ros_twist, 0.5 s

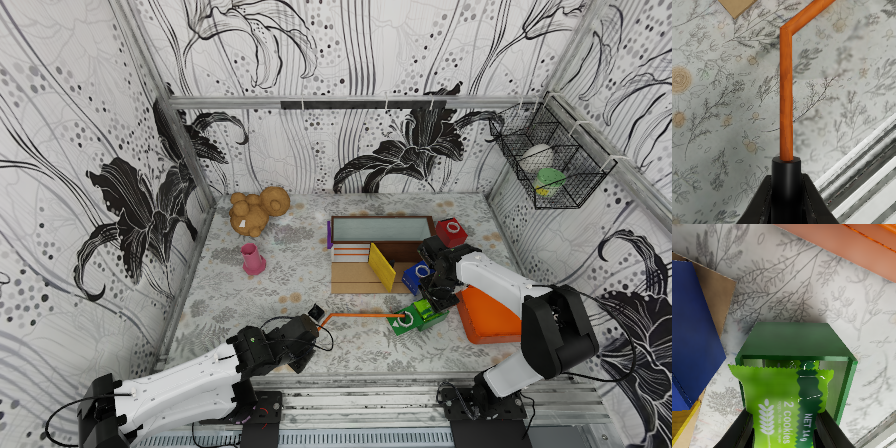R 243 -213 74, 2 1 -100, -92 -39 -2, 40. L 125 148 92, 38 -29 -88, -66 -75 -4, 17. Camera -146 69 908, 64 -1 -77, -2 -100 0

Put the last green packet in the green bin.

right_twist: {linear: {x: -0.002, y: 0.000, z: -0.002}, angular: {x: 0.01, y: 0.00, z: 0.00}}
right_gripper: {position: 0.055}
left_twist: {linear: {x: 0.000, y: 0.000, z: 0.000}, angular: {x: 0.00, y: 0.00, z: 0.00}}
left_gripper: {position: 0.000}
